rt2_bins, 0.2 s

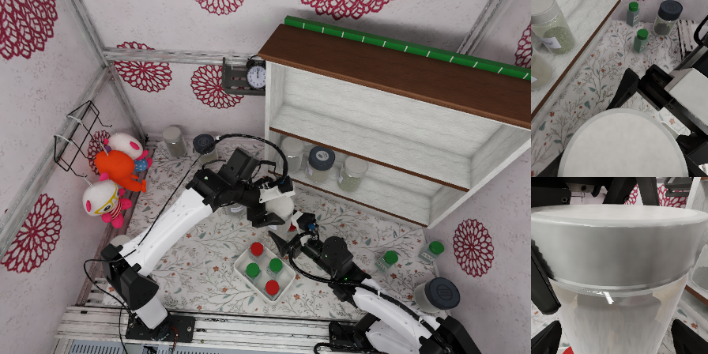R 266 -49 227, 66 74 -9, 75 -67 0, 93. L 279 -33 291, 6 -74 -66, -100 -8 0, 80. Camera -91 -3 982, 57 2 -82, 5 -100 1

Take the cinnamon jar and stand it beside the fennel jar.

0 131 131 127 128 127 128 0 128 128 128 128 128 128 74
